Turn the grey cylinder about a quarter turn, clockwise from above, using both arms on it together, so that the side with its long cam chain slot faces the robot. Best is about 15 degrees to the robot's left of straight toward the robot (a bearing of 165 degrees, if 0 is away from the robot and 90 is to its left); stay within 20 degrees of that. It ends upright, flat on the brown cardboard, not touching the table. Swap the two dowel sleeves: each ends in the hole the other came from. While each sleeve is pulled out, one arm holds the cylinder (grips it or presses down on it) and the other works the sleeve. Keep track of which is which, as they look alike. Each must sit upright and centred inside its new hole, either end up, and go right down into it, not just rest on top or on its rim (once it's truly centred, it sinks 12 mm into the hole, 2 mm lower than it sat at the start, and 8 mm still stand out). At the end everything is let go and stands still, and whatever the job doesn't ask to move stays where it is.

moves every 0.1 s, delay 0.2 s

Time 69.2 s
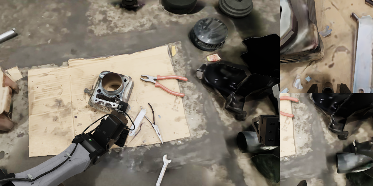C567 R581642289500586552600501500049 L481701304524582552591500458029

L501498499
L502498499
L502498499
L502498499
L502498499
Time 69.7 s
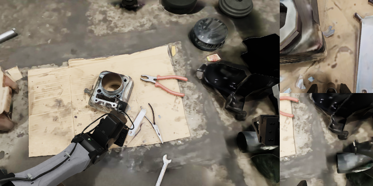C567 R581642289500586552600501500049 L481701304523582552591501458029

L502498499
L502498499
L501498499
hold
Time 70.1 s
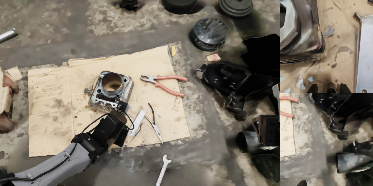C567 R581642289500586552600501500049 L481701304523582552590501457029

hold
hold
hold
hold
hold
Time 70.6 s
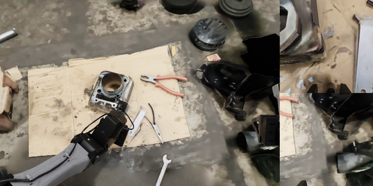C567 R581642289500586552600501500049 L481701304524582552590501457029

L500501499
L501502498
L501502499
L500502499
L500502499500500500492
L500502499500500500492
L500502499500500500484
L501500500500500500486
L501500500500500500488
L501500500500500500490
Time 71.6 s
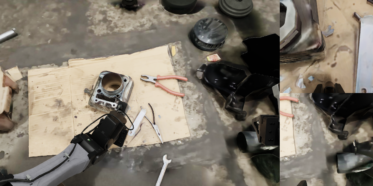C567 R581642289500586552600501500049 L481701304524582552590501457013

L501500501500500500495
L501500501500500500495
L501500501500500500495
hold
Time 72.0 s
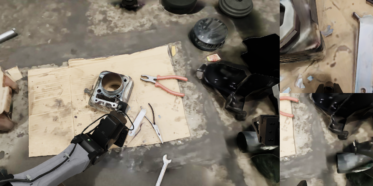C567 R581642289500586552600501500049 L481701304524582552590501457013

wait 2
L501497501
L501493501
L501479500
L501466500501500499490
L501445501503500498490
L499434501503500498490
L494439501502504499490
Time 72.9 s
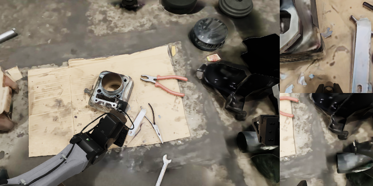C567 R581642289500586552600501500049 L482694304525581553590500457013

L488451501500508500490
L481472504500514501490
L479484508500520501490
L482489511502526499490
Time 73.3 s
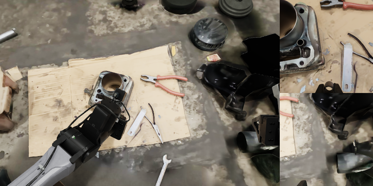C567 R581642289500586552600501500049 L480676308531577556588498453013

L487488514505531497490
L492486517507533495490
L494488518507535494490
L495487518508536493490
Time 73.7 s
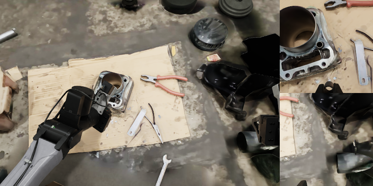C567 R581642289500586552600501500049 L471676313542577549578498438013

L494486518509536492490
L490488518509535490490
L485491518509533488490
L483495516508530486490
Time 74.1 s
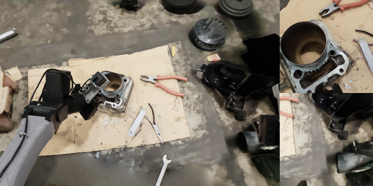C567 R581642289500586552600501500049 L466674323558571539557498418013

L486497511507526485490
L492496505505522486490
L498498501504518487490
L501499499502514488490
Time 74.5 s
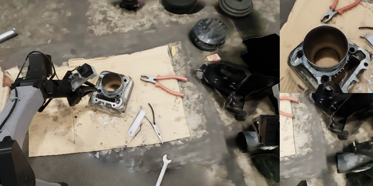C567 R581642289500586552600501500049 L459677332572563529537500407013

L501502498500510489490
L501499496499506490490
L502498495498503492490
L504498495497502493490
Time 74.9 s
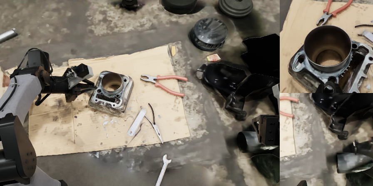C567 R581642289500586552600501500049 L458679334578558522526502403013

L504501495497501493490
L505504496496501493490
L505504496496501494490
L505506496496501494490
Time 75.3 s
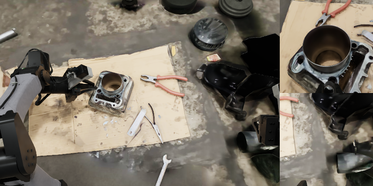C567 R581642289500586552600501500049 L458679334579557522525503403013

L504506495496500494490
L504505495496500494490
L504505494496500494490
L504504493495500494490
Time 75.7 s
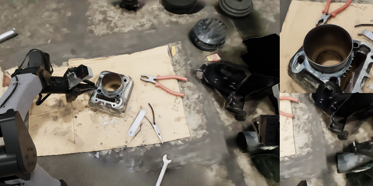C567 R581642289500586552600501500049 L458680334579557522525504403013

L504504493495500494490
L504503493495500494490
L504503493494500494490
L504503493495500494490
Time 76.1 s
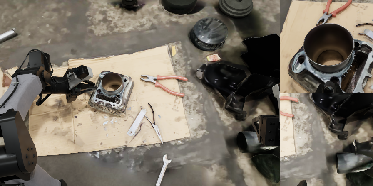C567 R581642289500586552600501500049 L458680334579557523525504403013

L503502495496500496490
L502500496497500497490
L501499497
L500500498
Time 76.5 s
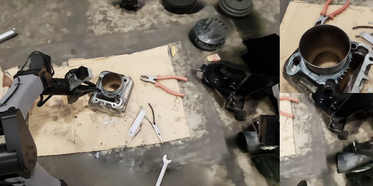C567 R581642289500586552600501500049 L460681333582554521524501403013

L500500498
hold
hold
hold
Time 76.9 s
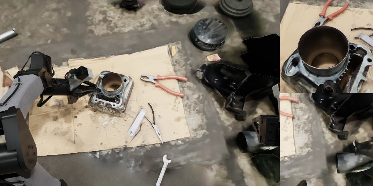C567 R581642289500586552600501500049 L460681333582553520524499403013

hold
hold
hold
L500502502
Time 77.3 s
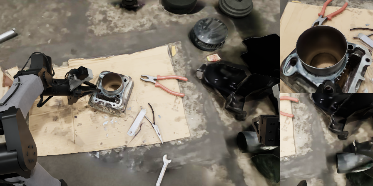C567 R581642289500586552600501500049 L460681332582553520524498403013

L501504504
L501505504
L501505504
L500504504503500501490
L500505504503500501490
L500506503503500501490
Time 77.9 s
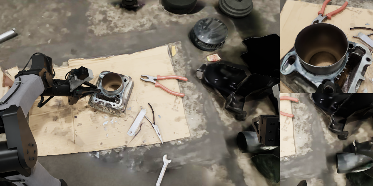C567 R581642289500586552600501500049 L460683332582553519525496403013

L500506502
L500506502
L500504502503500501490
L500504503503500501490
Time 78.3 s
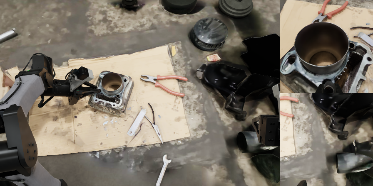C567 R581642289500586552600501500049 L460683332582553519525496403013

L500504503
L500503503503500501490
L500503502
L500502501
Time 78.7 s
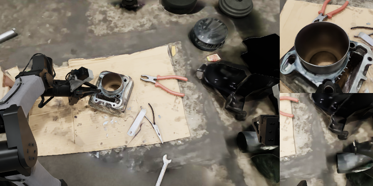C567 R581642289500586552600501500049 L460684333582553520525497403013

hold
hold
hold
hold
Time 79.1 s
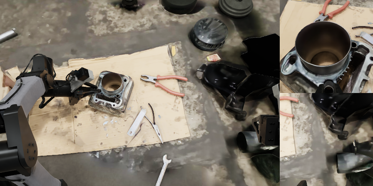C567 R581642289500586552600501500049 L460684333582553521525499403013

hold
L500502500
L501502500
L500503500
L500504500499500502490
L499503500
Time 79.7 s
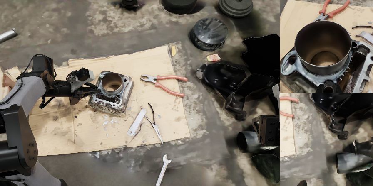C567 R581642289500586552600501500049 L460685333582553520525499403013

L498503499
L498503499
L498503499
L497505499498499502490
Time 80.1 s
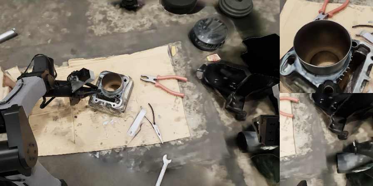C567 R581642289500586552600501500049 L460685333582554520525499403013

L495506499498499503490
L495509498497499504490
L494511497496499505490
L493513497495498510490
L492515496493498514490
L492514496492498518490
L493512495491499521490
L493512495490499524490
L493511495490499525490
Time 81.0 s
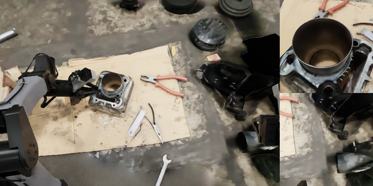C567 R581642289500586552600501500049 L461685333578559519525498403013

L494509496491499523490
L495507497493499521490
L497503498495499516490
L499499499497500511490
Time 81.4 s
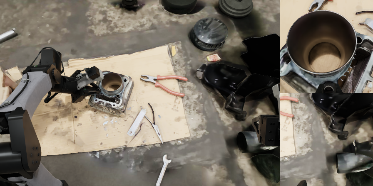C567 R581642289500586552600501500049 L461687333567573515525498403013

L498499499498500508490
L498498499498500506490
L498498499499500505490
L498498499499500505490
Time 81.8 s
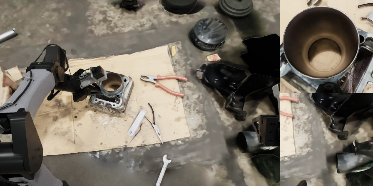C567 R581642289500586552600501500049 L462687333562577515525498403013

L498498499499500505490
L498498499499500505490
L498498499499500504490
L498498499
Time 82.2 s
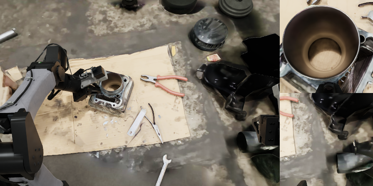C567 R581642289500586552600501500049 L462687333560578514524499403013

L498498499
L498498499
L498498499
L498498499
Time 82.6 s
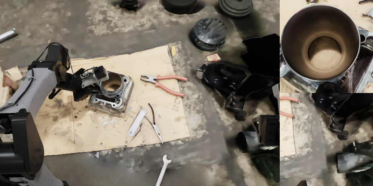C567 R581642289500586552600501500049 L462687333559580514524499403013

L498498499
L498499499500499499514
L499498499500499499514
L500498500500500499511
L500499503
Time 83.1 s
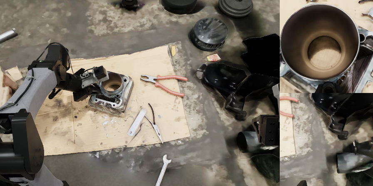C567 R581642289500586552600501500049 L461687332558580512524497403025

L500499503
L500499503
L500496503
L499492502
L499485501501499499500
L498477500501498500500
L498470496502493500500
L498465491502489501500
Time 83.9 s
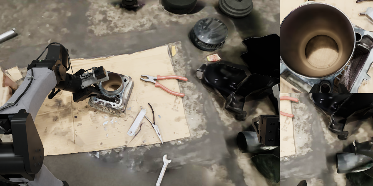C567 R581642289500586552600501500049 L461686332558581512525496403025

L500466484500484502500
L502473476497480502500
L503482471494477502505
L504485472494476502505
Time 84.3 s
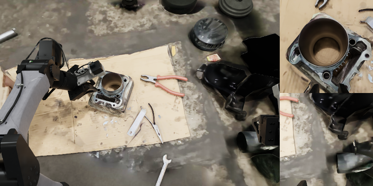C567 R581642289500586552600501500049 L459673329553582523538502407025

L503486477495476502505
L502487480495477502500
L501493485496481502500
L500498488496485501500
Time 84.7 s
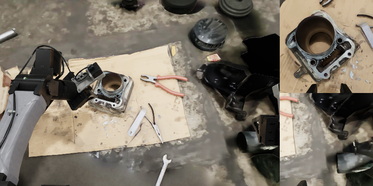C567 R581642289500586552600501500049 L460666321544584531557501418032

L499503493497490501500
L500505497498494500500
L502505499
L503504499
